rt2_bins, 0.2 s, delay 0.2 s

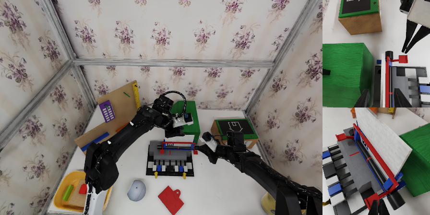R 350 -158 137, 42 74 -53, 87 -49 2, 0. L 396 -61 217, 12 -71 -70, -99 -6 -11, 33. Camera -55 17 851, 69 4 -72, 5 -100 -1

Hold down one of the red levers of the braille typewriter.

0 128 128 128 128 127 129 255 128 128 128 128 129 128 167
